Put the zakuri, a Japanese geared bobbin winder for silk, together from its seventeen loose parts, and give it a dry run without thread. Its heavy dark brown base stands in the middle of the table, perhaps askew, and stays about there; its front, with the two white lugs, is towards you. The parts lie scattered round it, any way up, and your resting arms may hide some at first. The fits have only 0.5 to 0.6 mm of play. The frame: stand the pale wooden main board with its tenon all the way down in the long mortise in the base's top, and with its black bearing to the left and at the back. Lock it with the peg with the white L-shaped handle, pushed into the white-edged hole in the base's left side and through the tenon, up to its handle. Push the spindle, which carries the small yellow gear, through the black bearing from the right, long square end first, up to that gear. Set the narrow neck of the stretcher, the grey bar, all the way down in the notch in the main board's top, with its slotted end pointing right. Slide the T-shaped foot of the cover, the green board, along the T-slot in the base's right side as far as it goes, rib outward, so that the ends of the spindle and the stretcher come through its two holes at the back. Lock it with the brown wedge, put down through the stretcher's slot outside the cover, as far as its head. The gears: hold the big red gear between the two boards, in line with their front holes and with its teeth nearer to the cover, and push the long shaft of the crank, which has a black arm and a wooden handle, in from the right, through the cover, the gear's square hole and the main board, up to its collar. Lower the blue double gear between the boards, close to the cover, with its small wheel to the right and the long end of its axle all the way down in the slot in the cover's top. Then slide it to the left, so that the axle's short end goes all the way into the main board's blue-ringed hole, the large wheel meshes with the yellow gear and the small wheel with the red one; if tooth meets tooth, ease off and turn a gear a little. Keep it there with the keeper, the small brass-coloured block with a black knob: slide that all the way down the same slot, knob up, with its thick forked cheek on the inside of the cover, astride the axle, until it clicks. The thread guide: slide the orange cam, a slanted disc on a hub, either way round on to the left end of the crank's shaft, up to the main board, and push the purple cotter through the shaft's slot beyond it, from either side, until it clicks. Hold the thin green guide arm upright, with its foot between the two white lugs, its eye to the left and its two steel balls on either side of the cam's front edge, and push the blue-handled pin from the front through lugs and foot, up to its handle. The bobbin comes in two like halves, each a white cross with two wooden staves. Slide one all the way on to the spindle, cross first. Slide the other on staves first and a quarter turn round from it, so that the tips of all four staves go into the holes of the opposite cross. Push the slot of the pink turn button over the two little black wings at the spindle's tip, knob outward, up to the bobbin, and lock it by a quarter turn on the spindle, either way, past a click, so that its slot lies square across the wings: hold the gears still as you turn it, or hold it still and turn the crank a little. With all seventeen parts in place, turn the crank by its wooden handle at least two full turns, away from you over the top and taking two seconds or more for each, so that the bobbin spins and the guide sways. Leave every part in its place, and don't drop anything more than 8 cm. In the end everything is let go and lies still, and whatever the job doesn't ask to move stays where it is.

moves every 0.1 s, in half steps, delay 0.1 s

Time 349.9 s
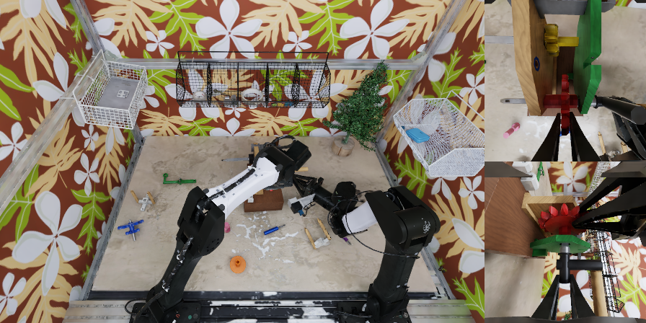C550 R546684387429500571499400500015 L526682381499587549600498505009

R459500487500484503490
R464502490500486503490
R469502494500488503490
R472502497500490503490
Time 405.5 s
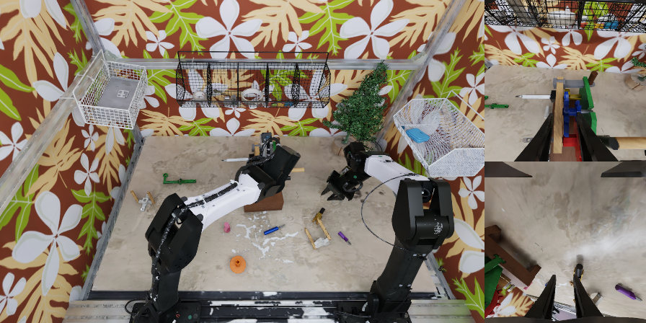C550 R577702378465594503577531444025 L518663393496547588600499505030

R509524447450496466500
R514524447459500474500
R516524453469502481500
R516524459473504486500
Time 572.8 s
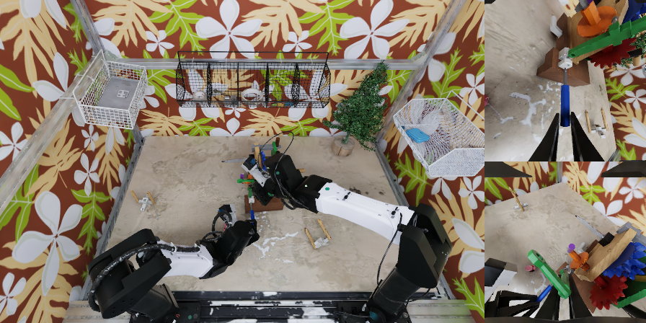C550 R508672369449567554565488575010 L511699351545549575570429505013

R506512498
R506510498
R506508498
R503506497
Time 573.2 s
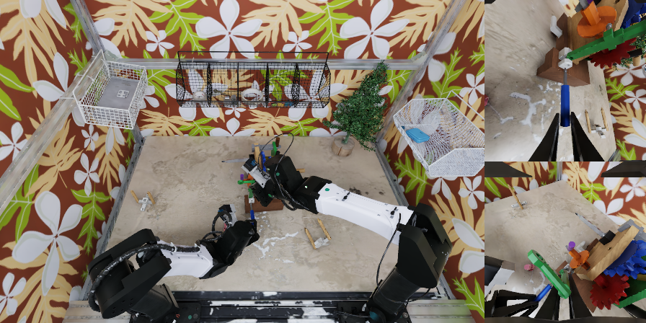C550 R508673369449567554565488575010 L511699351545549575570429505013

R503506497
R502506496
R502506496
R502506496
R503504497
R503504497
R502504496
R500504497
R500504497
R500504497
R500504497
R500504497
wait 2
R501506502496500498491
R503508503493500498491
R501512504492500496491
R501514507490500498490
R499514506492500496491
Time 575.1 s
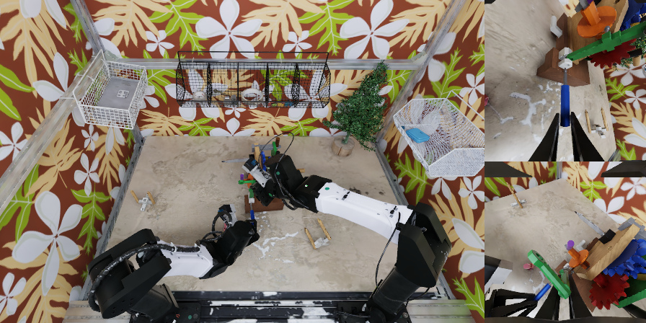C550 R509673370450568553564488576010 L511699351545549575570429505013

R501514504493500498491
R500514503495500497491
R500514503
R500514503
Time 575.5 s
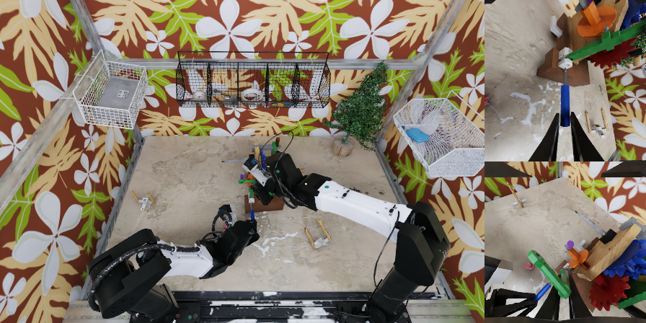C550 R509674370449569552564489576010 L511699351545549575570429505013

R501514502
R501514502
R500500500500500500491
hold
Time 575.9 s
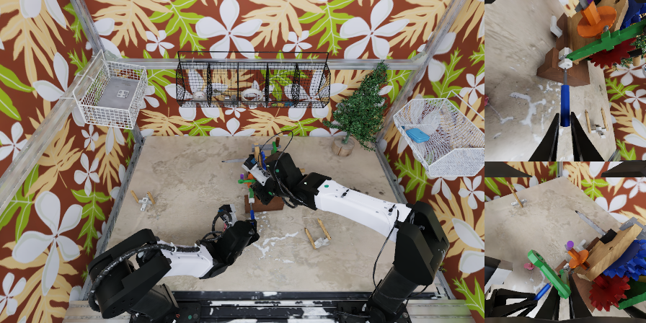C550 R509674370450569552564490576010 L511699351545549575570429505013

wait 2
R503498500
R506494501500500503491
R505494503497500503491
R505496506494500502491
R503494507491500502491
R505494509490502500491
R503496510490502500490
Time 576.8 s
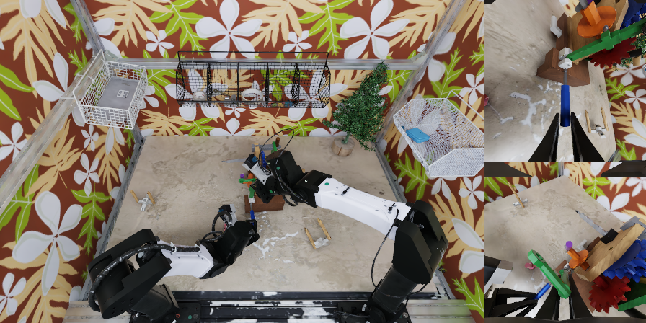C550 R509674371449570549563493577010 L511699351545549575570429505013

R500498510490502500490
R501496507493502501491
R501494504
R503490503
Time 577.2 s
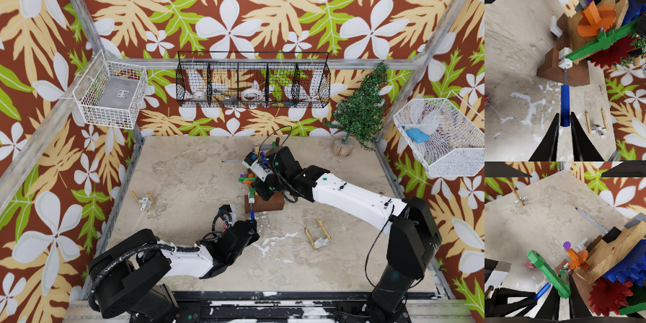C550 R509675372449573546563496577010 L511699351545549575570429505013

R501490502
R501490502
R501490502
R501488502
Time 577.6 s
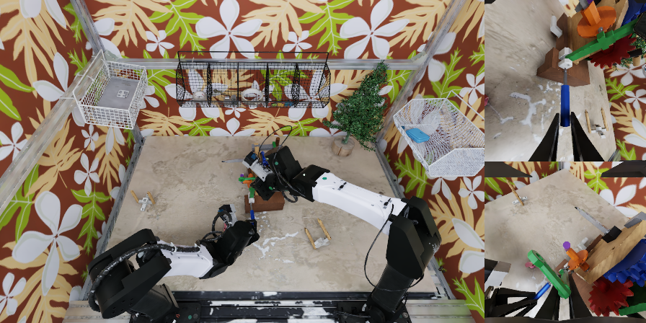C550 R509675372449573545564496577010 L511699351545549575570429505013

R498488501
R498490501
R498490501
R498490501
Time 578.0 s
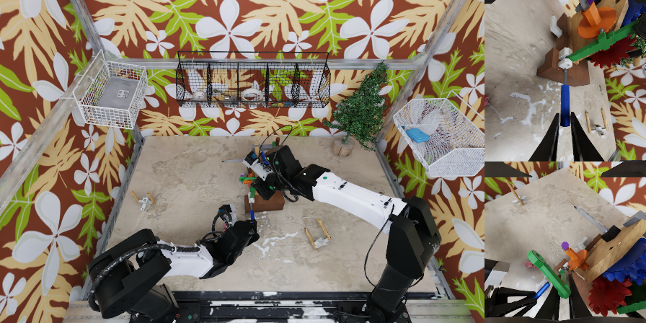C550 R509674372450574545564497577010 L511699351545549575570429505013

R498492501
R498492501
R498492501
R498492501
R498492501
R498492501
R498492501
R498492501
R498492501
R500494503
R500494503
R498494501
R498494501
R498494501
R498496504500500500491
R495498507496500498491
R493500508
R491510508493498495490
R491524508495498494491
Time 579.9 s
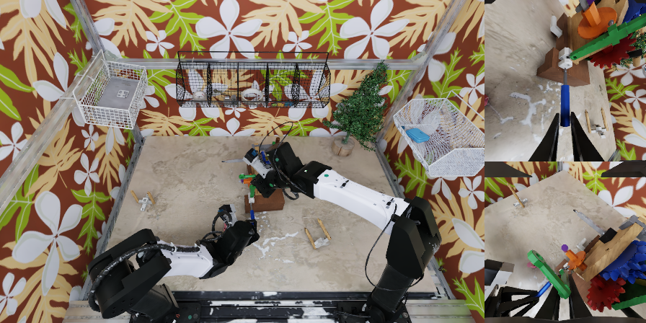C550 R509671373449574545564497576010 L511699351545549575570429505013

R492530506495498494491
R495530504496498495491
R495526507
R494524505
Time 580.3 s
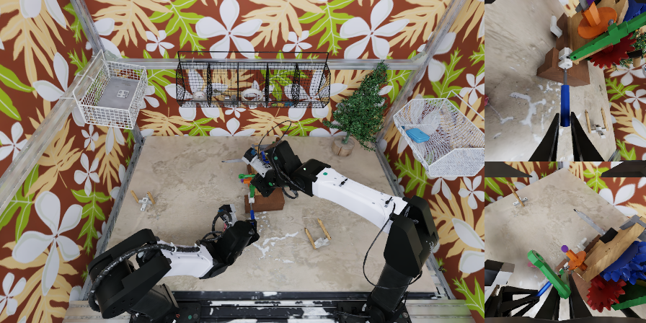C550 R509672373450575544564498577010 L511699351545549575570429505013

R494520505
R495516504
R497506505
R497496503
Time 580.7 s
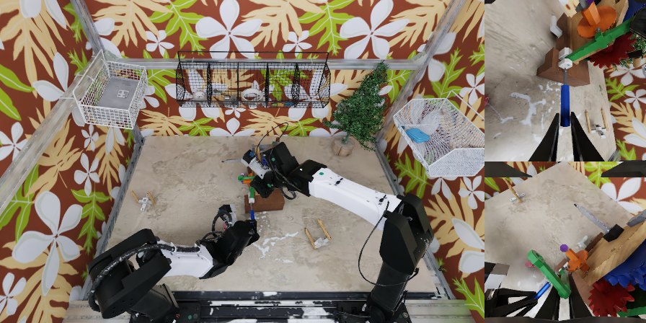C550 R509675373452577542564498577010 L511699351545549575570429505013

R498494501
R498494501
R498494501
R498494501
R500496500
R501496502
R501496502
R501496502
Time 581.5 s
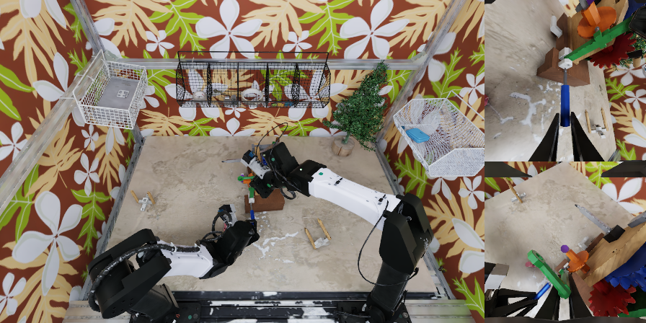C550 R508675373451576542564498577010 L511699351545549575570429505013

R500496500
R500496500
R500496500
R501496502
R501496502
R501496502
R500496500
R500496500
R500496500
R501496502
R501496502
R500494500
R500494500
R500498500500500497491 L506500501501500504490
R500500500 L511498501500500510490
L509498508500500510490
L504498512502498509490
L499504508501498507490
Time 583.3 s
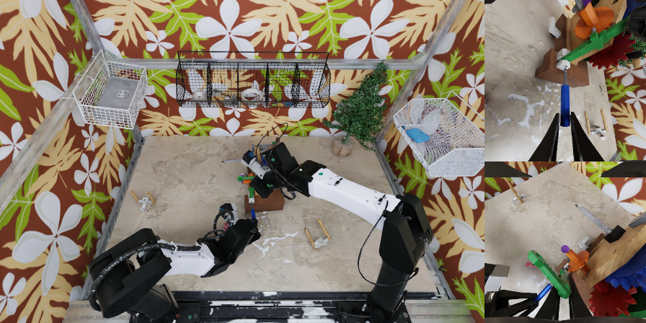C550 R508675373451576542563498577010 L511698351544549575571429505013

L497506505501498507490
L498504504
hold
hold
